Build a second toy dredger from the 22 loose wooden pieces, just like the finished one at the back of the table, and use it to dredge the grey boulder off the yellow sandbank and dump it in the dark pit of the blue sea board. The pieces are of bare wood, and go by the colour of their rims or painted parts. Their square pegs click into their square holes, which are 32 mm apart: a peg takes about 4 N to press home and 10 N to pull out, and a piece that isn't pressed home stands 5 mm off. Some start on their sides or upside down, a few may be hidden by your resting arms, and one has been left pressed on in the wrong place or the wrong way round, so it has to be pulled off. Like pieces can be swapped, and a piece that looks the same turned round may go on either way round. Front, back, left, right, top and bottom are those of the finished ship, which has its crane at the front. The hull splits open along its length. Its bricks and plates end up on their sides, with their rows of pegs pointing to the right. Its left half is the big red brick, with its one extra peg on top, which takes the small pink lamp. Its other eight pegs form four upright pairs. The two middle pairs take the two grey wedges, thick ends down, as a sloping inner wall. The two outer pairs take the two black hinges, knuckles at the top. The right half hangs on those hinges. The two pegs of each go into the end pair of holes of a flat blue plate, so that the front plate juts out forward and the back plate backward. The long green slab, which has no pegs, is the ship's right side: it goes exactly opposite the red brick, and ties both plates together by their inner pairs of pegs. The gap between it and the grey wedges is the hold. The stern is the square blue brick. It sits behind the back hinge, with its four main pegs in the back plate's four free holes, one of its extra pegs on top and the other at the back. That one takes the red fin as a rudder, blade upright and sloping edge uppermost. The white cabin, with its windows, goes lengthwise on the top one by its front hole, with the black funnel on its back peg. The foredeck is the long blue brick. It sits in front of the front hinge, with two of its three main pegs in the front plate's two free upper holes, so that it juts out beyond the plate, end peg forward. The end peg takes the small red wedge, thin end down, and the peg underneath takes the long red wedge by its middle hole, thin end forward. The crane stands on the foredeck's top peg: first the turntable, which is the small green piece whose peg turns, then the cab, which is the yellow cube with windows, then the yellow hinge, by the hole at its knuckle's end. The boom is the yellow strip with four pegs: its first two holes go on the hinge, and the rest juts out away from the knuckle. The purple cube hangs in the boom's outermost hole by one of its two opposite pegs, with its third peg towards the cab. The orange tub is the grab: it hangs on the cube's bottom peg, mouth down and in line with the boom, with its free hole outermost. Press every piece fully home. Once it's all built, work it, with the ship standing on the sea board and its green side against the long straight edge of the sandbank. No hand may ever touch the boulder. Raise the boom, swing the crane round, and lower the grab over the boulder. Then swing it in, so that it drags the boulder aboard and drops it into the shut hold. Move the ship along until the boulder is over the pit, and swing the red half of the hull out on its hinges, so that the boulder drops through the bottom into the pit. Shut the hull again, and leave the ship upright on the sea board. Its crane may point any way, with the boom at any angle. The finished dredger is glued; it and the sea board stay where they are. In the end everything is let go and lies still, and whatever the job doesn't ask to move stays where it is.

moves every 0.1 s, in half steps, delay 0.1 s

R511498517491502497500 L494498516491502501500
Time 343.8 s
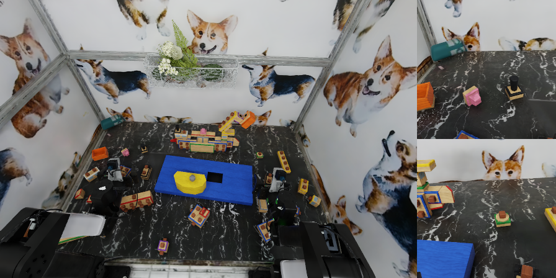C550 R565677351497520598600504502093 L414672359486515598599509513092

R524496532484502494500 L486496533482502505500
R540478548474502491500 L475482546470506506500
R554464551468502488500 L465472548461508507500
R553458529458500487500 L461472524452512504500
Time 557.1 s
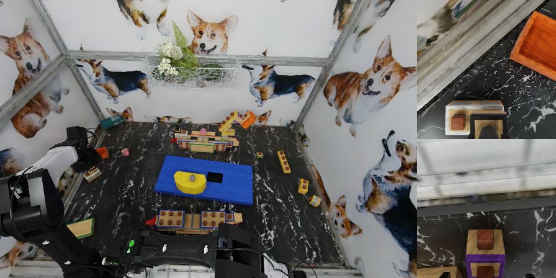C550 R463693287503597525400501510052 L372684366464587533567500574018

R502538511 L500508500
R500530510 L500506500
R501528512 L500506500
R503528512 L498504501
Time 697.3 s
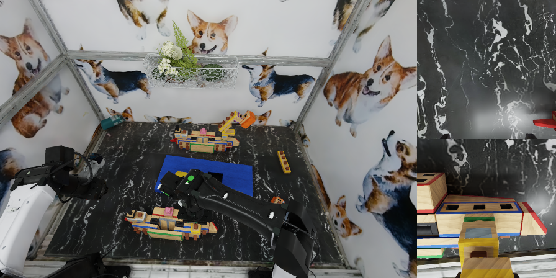C550 R494671302502600499600497493032 L405665327507593536598500483053

R492502506
R490502507
R488502508501498504490
R490502507
R491502504
R492502503
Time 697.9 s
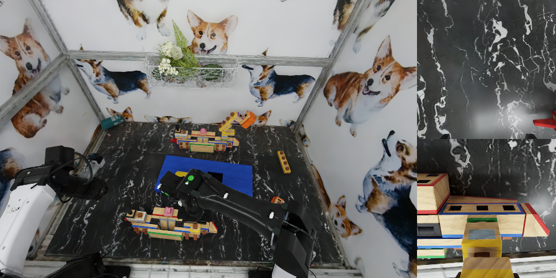C550 R493671303501600500600499493032 L405665327507593536598500483053

R494502502
R494502502
R494502502
R496500501
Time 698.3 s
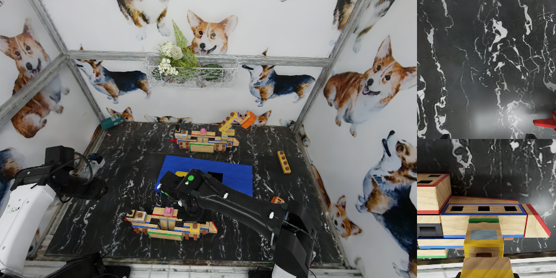C550 R493671303501600500600499494032 L405665327507593536598500483053

R496500501
R496500501
hold
hold
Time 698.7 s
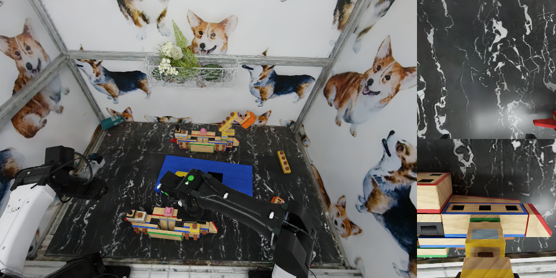C550 R492671303500600499600500494032 L405665327507593536598500483053

hold
hold
hold
hold
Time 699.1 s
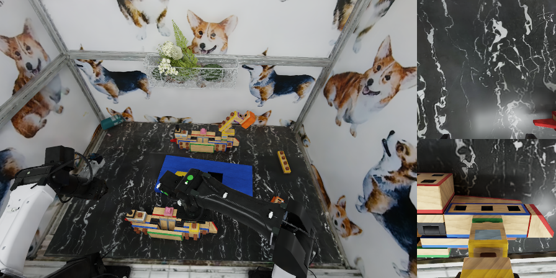C550 R492671303500600499600500494032 L405665327507593536598500483053

hold
hold
R504502499
R506502498501502497490
R506502498
R506502498
R507502500
R507502500
R506502498
R506502498
R507502500
R506502501
R504502499
R504502499
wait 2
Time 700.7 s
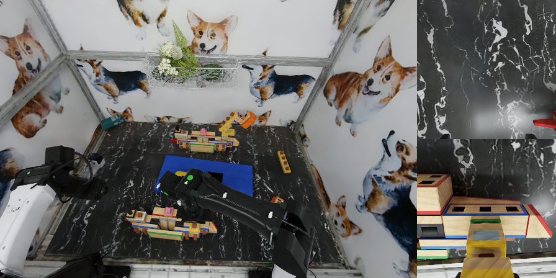C550 R492671303501600500600499493032 L405665327507593536598500483053

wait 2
R502512499497498495490
R502524499494498492490
R502524499494498492490
R503528498496500493490
R507524496499500498490
R508528494498500497490
R510530493496498493490
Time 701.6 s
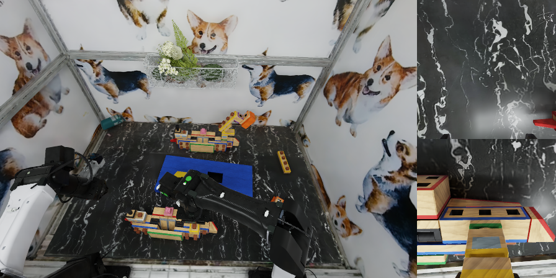C550 R492674303502600499600498493032 L405665327507593536598500483053

R513532491492498488490
R518536490493498486490
R519542489492500484490
R521546488490500482490
R521544488490500482490
R521544488490500482490
R521544488490500482490
R522544490490500482490
R520544491490500482490
R520544491490500482490
R521544488490500482490
R521544488490498482490
R508520494496500493490
R498496501501500502490
R498498501501500502523
R497498499501500502523
R498498501501500502520
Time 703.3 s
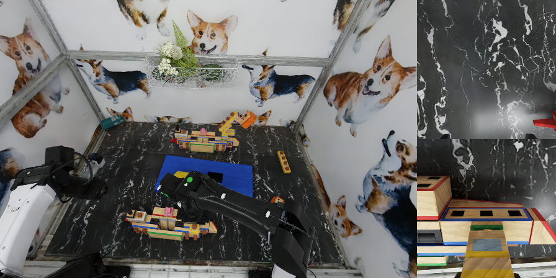C550 R492674303501600499600499493043 L405665327507593536598500483053

R497496502
R497496502
R496496501
R496464501
R497432502
R499406530502500506500
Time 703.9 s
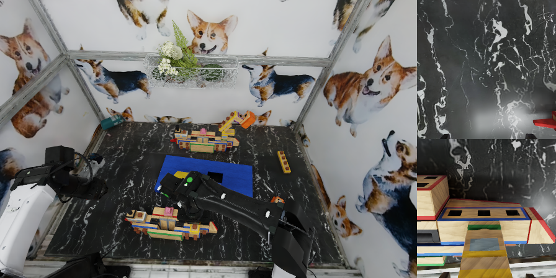C550 R492673303501600499600498493053 L405665327507593536598500483053

R505398557504498509500
R526422589504496507500
R539448609503492505500
R551468618505488504500
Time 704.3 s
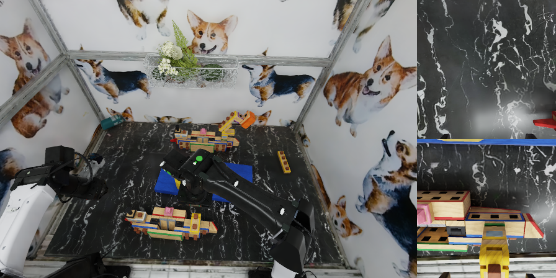C550 R493656314493600505599507491053 L405665327507593536598500483053

R552472624509484506500
R558472625512482507500
R562470627516482509500
R575472626517480508500
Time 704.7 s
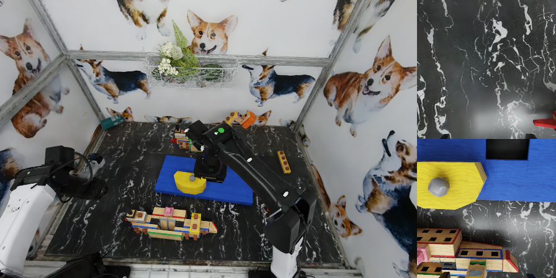C550 R504651335492599511599509491053 L405665327507593536598500483053

R586474623519480507500
R596476621519480504500
R601478618523480502500
R610484609523478499500
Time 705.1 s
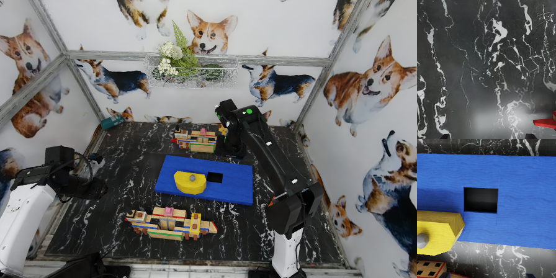C550 R522647355490597521599511493053 L405665327507593536598500483053

R615488606522478497500
R621492604523480494500
R624496602524480493500
R629508591520480491500
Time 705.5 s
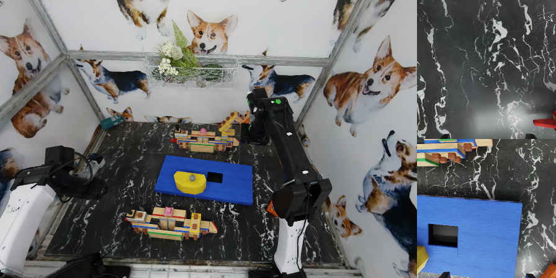C550 R545645369494596529600508496053 L405665327507593536598500483053

R633512589520480491500
R633526586519480489500
R632542582517482489500
R622570577509482492500
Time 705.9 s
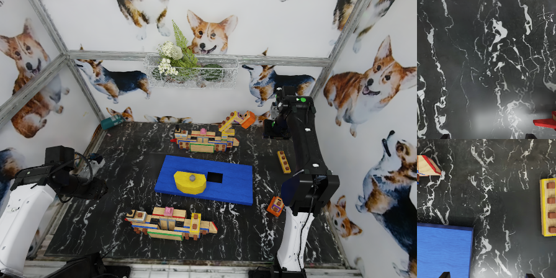C550 R570649379499594533600502498053 L405665327507593536598500483053

R609590576504482492500
R593616570499482496500
R581628563497484499500
R567620553498486501500
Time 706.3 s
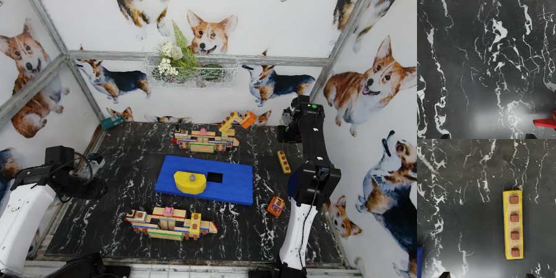C550 R589665386502596528600497501053 L405665327507593536598500483053

R559614545499488503500
R545584537504490502500
R531560532507490503500
R513536527507490503500
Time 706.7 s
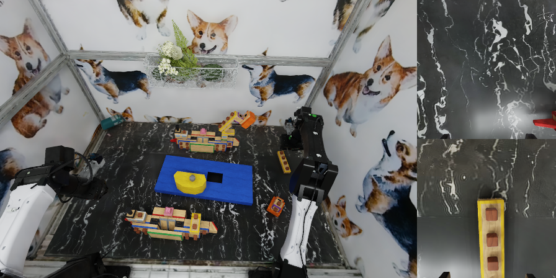C550 R600682389502597523600497503053 L405665327507593536598500483053

R502524525508492504500
R497518521506492506500
R496516519506494506500
R495516518506494506500
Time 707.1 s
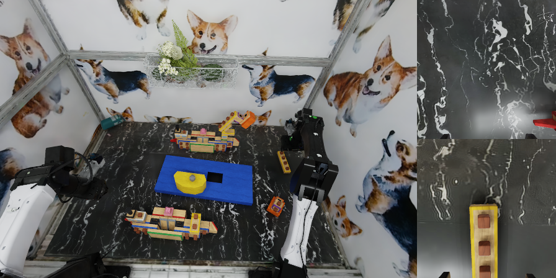C550 R601684390503597524600496504053 L405665327507593536598500483053

R495516518506496506500
R497516514503496505500
R498514508
R501506504
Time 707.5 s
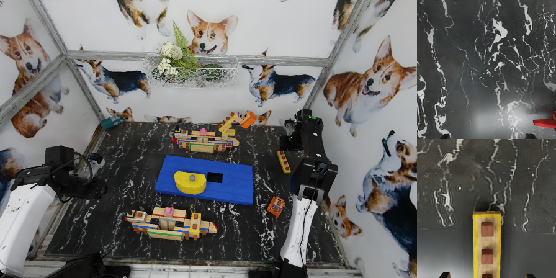C550 R600686392500597525600498506053 L405665327507593536598500483053

R501494504
R502484506
R501484504
R501486502
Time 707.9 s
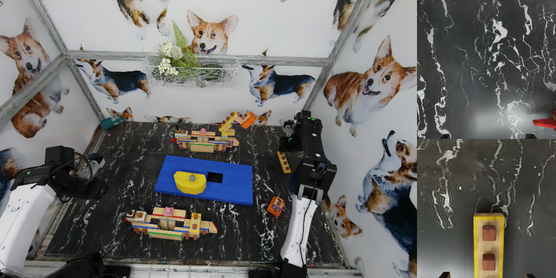C550 R600687392499597525600499507053 L405665327507593536598500483053

R500492500
R499494498
R501494497
R501496497
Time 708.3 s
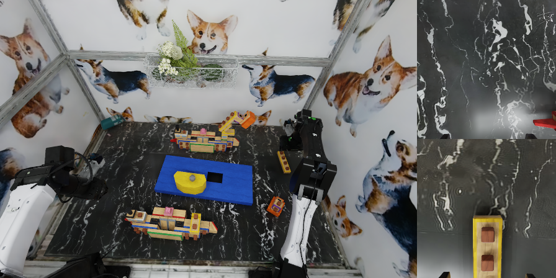C550 R601687393499597526600499507053 L405665327507593536598500483053

R501496497
R501496497
R501496497
R501496497
R501496497
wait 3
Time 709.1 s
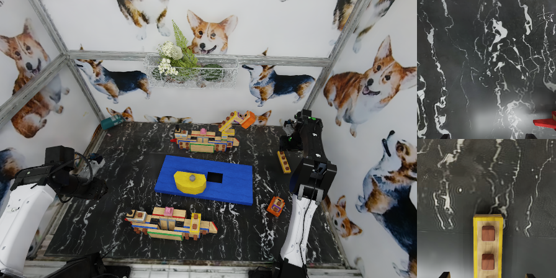C550 R601687392499597525600499507053 L405665327507593536598500483053

hold
R502520506
R502540511
R502542511
R502548511
R502550513
R501554512
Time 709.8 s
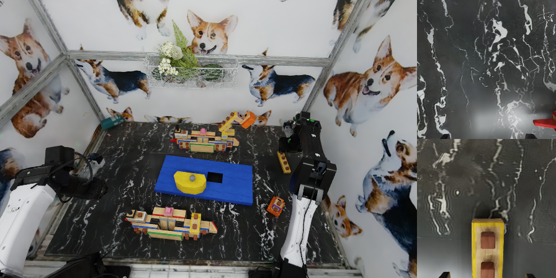C550 R601690393499597526600499507053 L405665327507593536598500483053

R501552512
R501544512
R500546510
R499552506
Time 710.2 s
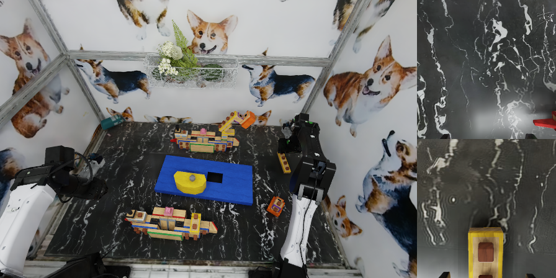C550 R601693394500596528600498507053 L405665327507593536598500483053

R497560502
R496566501494500502500
R496568501494500502500
R497560502494500502500
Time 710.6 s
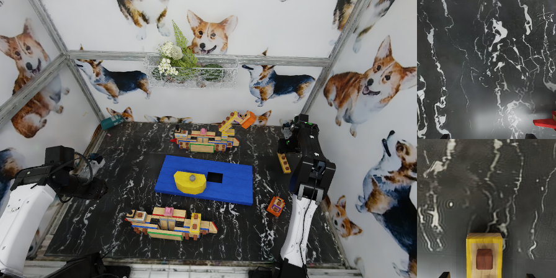C550 R601694395500596528600498507053 L405665327507593536598500483053

R497554502494500502500
R496550501494500502500
R496546501
R496542501
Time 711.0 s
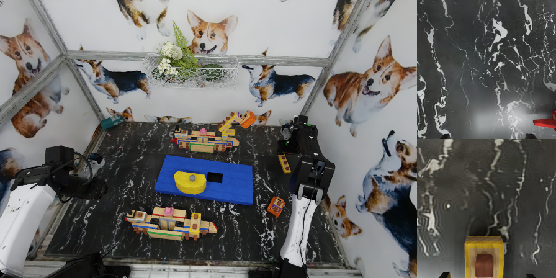C550 R601696395500596528600498507053 L405665327507593536598500483053

R494542499
R495540496494500502500
R497530495
R499514498
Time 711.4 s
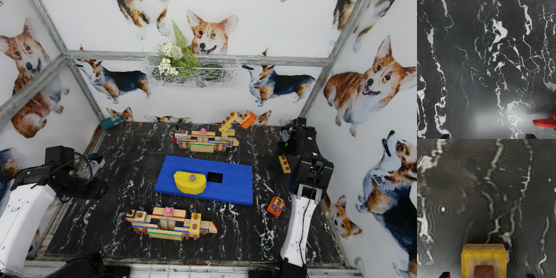C550 R601701395500596526600499507053 L405665327507593536598500483053

hold
R501496502
R501496502
R501496502
R500496500
R500496500
R500496500
R500496500
hold
R500496500
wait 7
R500498500500500500460
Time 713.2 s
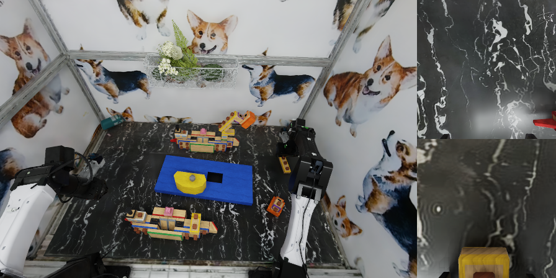C550 R602702395499597526600499507053 L405665327507593536598500483053

R500496500500500500460
R500498500500500500466
R500498500500500500470
R500498500499500498470
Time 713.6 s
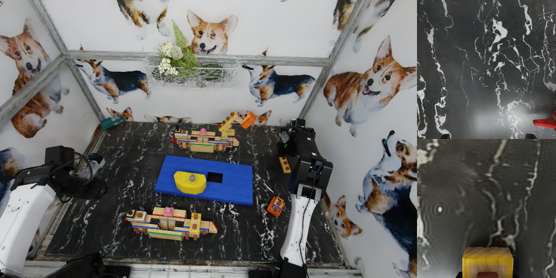C550 R601702395499597526600499507031 L405665327507593536598500483053

R502498499499500498470
R499464498
R497428495500502500490
R478394478500510500490
R461380456498518501490
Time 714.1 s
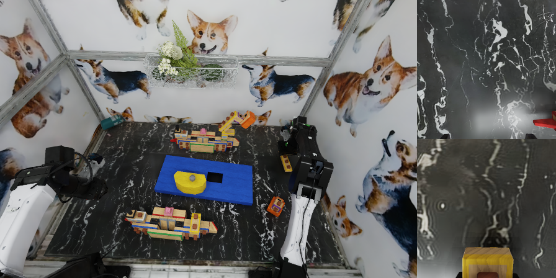C550 R602697395500597526600498506031 L405665327507593536598500483053

R439376423495526503490
R427368407497532502490
R426380386498538501490
R431398373500542500490
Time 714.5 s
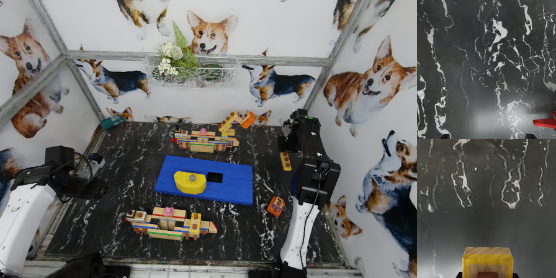C550 R593679384502597523600499495031 L405665327507593536598500483053

R437430357498544501490
R444450352503544501490
R451472352504544499490
R457486358506544498490
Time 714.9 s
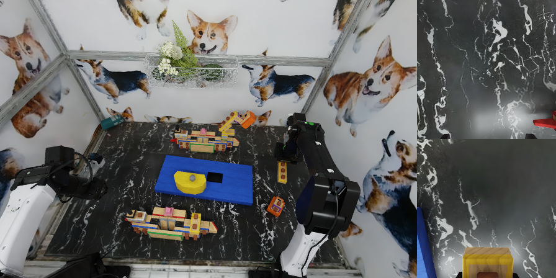C550 R581668359506598519597499476031 L405665327507593536598500483053

R467502368508542497490
R473518374509540496490
R482532384509536496490
R487538395511534498490
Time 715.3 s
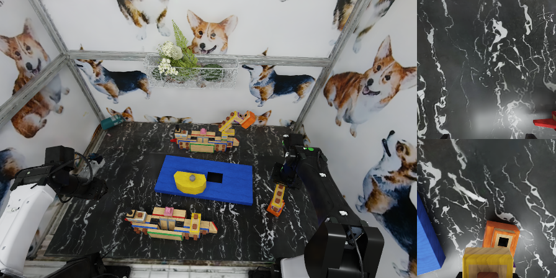C550 R574669334511598518591498458031 L405665327507593536598500483053

R496538433511526498490
R499536462508520497490
R502524492508512497490
R503512505506506498490
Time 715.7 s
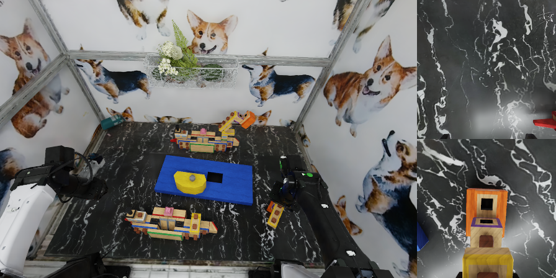C550 R572675321513597518585498447031 L405665327507593536598500483053

R503502508506504498490
R503496508505502497490
R503498505
R502498503
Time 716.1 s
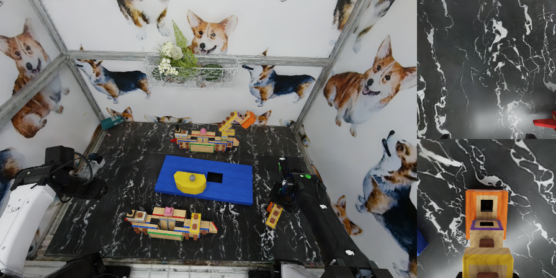C550 R572677321514597519584499445031 L405665327507593536598500483053

R502498503
hold
hold
hold
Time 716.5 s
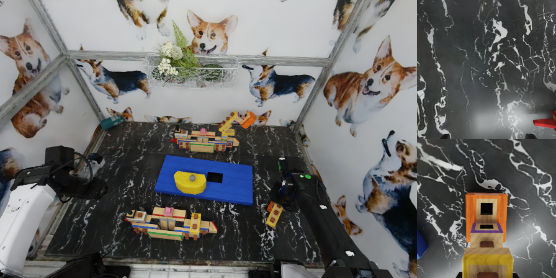C550 R572676322515597520584499445031 L405665327507593536598500483053

hold
R499506498
R501512497
R499516498
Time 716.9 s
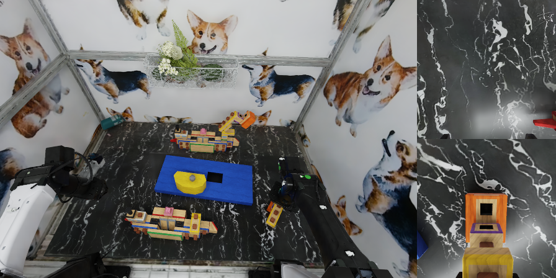C550 R573677321515597520584498445031 L405665327507593536598500483053

R500518500
R499514503
R501512504
R501508504
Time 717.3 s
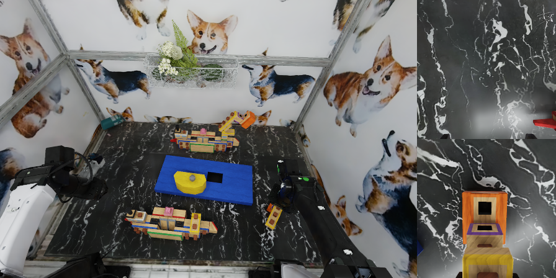C550 R572679321515597520584498445031 L405665327507593536598500483053

R499506503
R501504502
hold
hold
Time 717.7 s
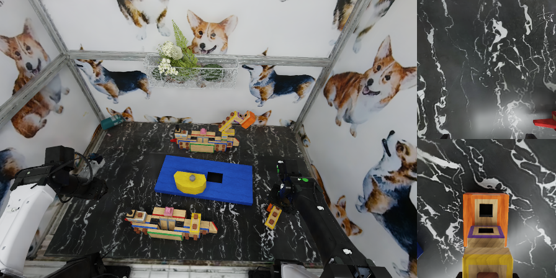C550 R572680321515597521584498445031 L405665327507593536598500483053

hold
hold
R500504500500502500490
R500506500
R500504500
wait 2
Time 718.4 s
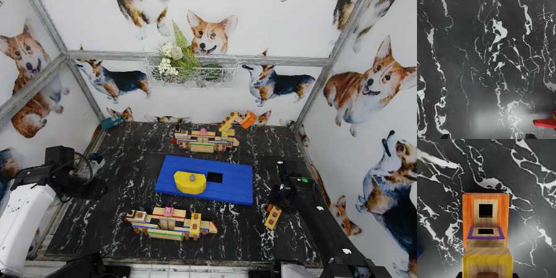C550 R572681321515597521583499445031 L405665327507593536598500483053

hold
R500508500497500499490
R500514500493500500490
R501518497491500501490
R501518497491500501490
R497516492
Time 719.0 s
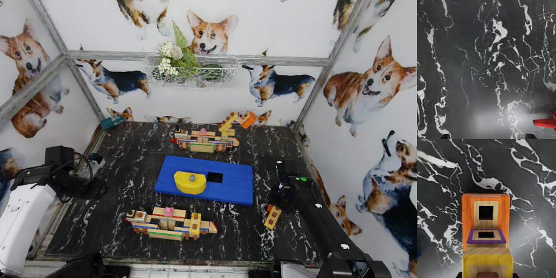C550 R573682321516597519583497445031 L405665327507593536598500483053

R497520488499500503490
R493530476491500504490
R493536464484498506490
R487540448474498508490
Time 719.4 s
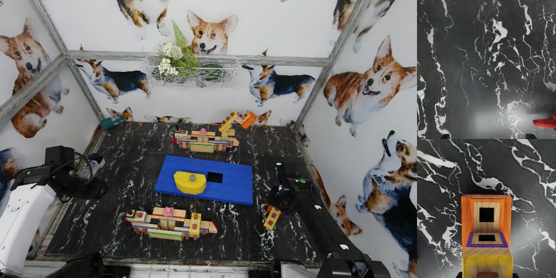C550 R573683321516597520583498444031 L405665327507593536598500483053

R483552432465498509490
R484550434466498511490
R485550435466498511490
R486548437465498509490
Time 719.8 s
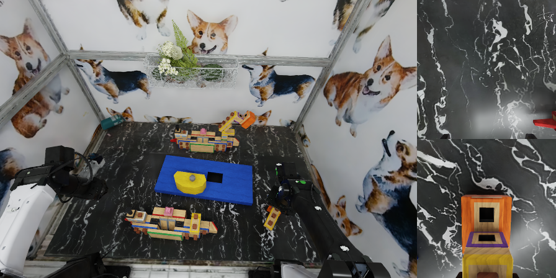C550 R573684321516597521583498444031 L405665327507593536598500483053

R486550437465500509490
R486548437465500509490
R486546437468498510490
R486546437468498510490
R486546437468498510490
R486548437465500509490
R493522468483500504490
R499496503503500501490
R496494498508500497490
R492494488512498492490
R485494481523500484490
R482494476532500479490
R484496477540504473490
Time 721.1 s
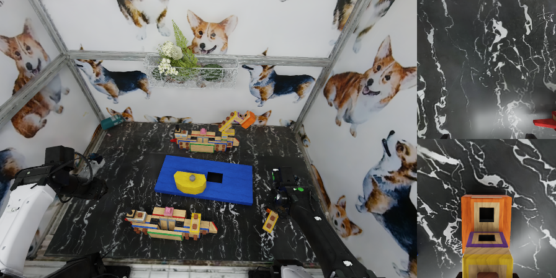C550 R570684319520594528584498446031 L405665327507593536598500483053

R490498478543506471490
R492502481545510470490
R494504480543512471490
R496504483540512473490
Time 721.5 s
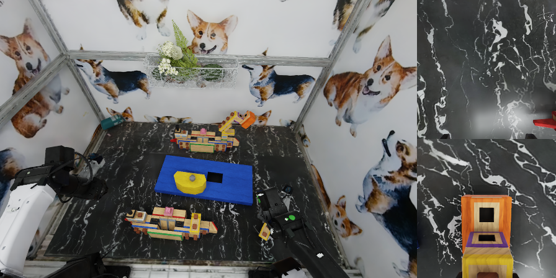C550 R566684314532581548586496449031 L405665327507593536598500483053

R498504487540514478490
R503502491532514483490
R508500494525514490490
R511498498516512494522
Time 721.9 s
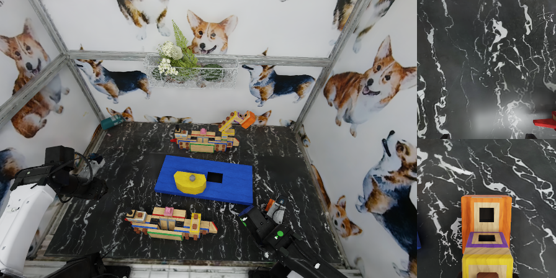C550 R564686311540568561586496448031 L405665327507593536598500483053

R512496499509510496522
R510494500507506496519
R510496500504504495500
R507496500503502493500
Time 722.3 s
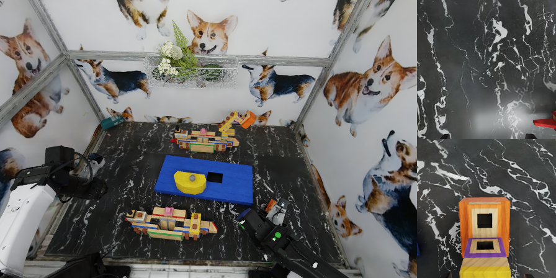C550 R565686311543565563583498445051 L405665327507593536598500483053

R507498500
R494484484
R484472470
R469440465504502502500
